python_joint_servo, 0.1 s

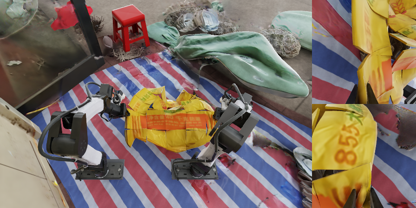R joints -39 92 52 -39 -23 -26, 275 -370 205, 39 19 -90, -13 -96 -25, 18. L joints -5 84 45 -34 30 -7, 280 123 222, 22 -51 -83, -10 -86 51, 11. Camera -182 -25 1020, 55 -1 -83, 0 -100 1
right.servo_j([-0.686, 1.612, 0.915, -0.681, -0.393, -0.462])
right.gripper.move(0.018)
left.servo_j([-0.084, 1.475, 0.793, -0.590, 0.523, -0.124])
left.gripper.move(0.011)

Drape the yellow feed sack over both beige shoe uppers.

right.servo_j([-0.752, 1.630, 0.805, -0.616, -0.414, -0.556])
right.gripper.move(0.000)
left.servo_j([-0.044, 1.472, 0.644, -0.471, 0.573, -0.102])
left.gripper.move(0.000)
